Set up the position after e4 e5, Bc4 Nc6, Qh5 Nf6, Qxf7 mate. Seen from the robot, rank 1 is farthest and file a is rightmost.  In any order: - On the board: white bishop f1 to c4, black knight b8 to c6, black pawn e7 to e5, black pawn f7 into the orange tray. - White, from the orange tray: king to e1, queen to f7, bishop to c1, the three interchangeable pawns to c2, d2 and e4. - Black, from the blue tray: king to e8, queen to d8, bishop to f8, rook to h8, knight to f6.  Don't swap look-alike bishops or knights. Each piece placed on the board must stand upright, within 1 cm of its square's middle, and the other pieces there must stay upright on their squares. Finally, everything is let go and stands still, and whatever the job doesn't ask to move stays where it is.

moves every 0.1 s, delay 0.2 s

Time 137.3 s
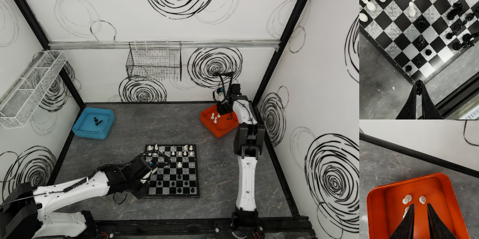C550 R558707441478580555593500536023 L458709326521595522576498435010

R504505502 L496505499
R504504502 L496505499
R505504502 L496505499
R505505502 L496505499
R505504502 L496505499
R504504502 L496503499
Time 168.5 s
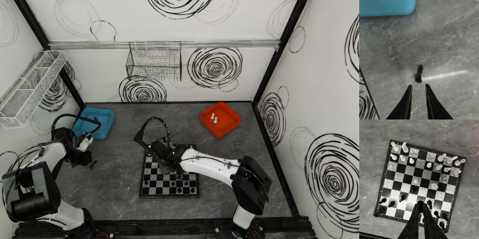C550 R488697349491590544598499522008 L384711360506596526598499481026

R522496524500502500500 L500498491483503504500
R527496529500503501500 L500497494482505505500
R522497525500503501500 L501497492485504504500
R520497524501502501500 L500497490484503504500
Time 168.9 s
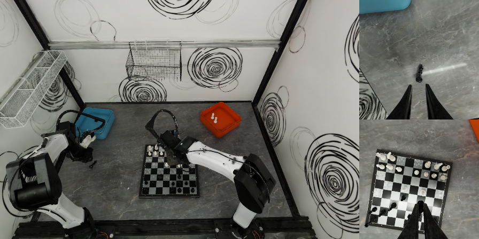C550 R496696357494590544599499516008 L384710361504599514597499476026

R520497526501502501500 L500497489483503505500
R525497531501503501500 L500497492481505505500
R520497527501503501500 L500497490484504504500
R518497528501502501500 L499497489483503505500
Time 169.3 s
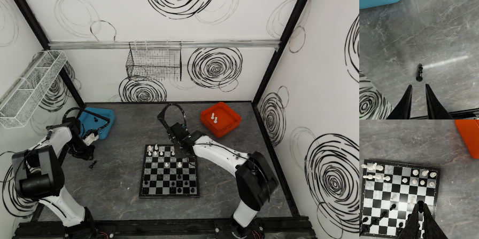C550 R505696364497590544599499510008 L384711362501600502596500472026

R517497531500502501500 L500497488482504506500
R522497537500503501500 L500498490481505506500
R517500531500503501500 L500498489484504505500
R518503528499502500500 L499498486483503505500
